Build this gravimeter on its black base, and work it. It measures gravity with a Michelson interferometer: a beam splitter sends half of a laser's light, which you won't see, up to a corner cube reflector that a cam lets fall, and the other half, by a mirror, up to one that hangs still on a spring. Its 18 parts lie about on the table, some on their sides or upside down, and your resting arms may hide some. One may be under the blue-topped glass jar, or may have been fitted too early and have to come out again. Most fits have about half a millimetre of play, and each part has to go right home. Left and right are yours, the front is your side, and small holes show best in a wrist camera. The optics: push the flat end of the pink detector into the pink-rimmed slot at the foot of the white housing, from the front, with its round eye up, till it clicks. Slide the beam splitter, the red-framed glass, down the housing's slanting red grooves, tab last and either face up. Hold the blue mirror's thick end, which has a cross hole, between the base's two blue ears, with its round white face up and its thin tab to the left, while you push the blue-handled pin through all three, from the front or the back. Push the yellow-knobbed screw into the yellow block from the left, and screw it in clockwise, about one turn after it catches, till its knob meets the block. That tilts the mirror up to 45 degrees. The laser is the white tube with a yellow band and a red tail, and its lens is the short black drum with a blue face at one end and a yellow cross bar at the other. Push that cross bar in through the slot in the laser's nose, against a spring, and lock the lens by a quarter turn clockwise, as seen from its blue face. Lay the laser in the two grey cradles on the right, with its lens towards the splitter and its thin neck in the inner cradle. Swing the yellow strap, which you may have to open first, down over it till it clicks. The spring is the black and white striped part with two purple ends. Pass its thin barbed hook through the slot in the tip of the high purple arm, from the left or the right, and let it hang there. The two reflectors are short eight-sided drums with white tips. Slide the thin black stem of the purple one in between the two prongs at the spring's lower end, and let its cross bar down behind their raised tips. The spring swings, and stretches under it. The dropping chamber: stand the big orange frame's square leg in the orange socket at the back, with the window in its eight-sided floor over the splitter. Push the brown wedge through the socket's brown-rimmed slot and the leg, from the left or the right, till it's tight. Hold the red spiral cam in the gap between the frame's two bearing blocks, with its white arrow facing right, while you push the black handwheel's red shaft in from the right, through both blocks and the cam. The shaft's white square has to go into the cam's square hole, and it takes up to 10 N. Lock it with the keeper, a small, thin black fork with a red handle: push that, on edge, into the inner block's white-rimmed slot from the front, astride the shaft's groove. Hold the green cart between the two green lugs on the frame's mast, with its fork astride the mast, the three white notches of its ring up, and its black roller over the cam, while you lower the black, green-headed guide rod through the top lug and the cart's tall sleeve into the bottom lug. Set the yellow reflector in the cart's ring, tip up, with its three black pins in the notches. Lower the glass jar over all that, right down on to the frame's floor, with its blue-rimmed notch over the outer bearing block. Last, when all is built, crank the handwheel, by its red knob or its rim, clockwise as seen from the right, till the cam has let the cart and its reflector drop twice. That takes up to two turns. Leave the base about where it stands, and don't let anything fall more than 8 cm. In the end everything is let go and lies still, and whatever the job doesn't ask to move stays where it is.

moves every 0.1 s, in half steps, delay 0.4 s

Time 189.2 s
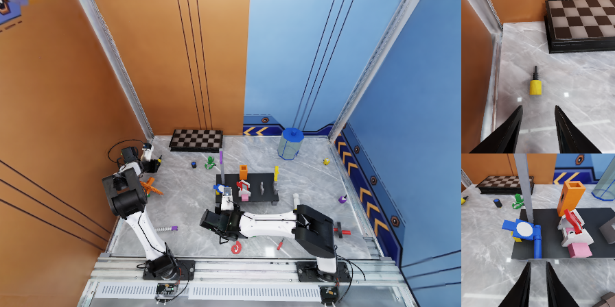C550 R496698349501553585600500499022 L397712414513572568599497485048

L503508502
L502506501
L501506498
L501504498
